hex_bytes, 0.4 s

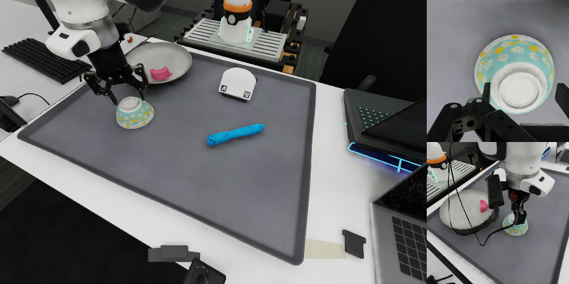R -245 356 390, 0 100 0, 97 -1 26, 76. Camera 416, 2 83 56, 100 -2 0

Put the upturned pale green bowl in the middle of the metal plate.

8047FE8048008008007E2
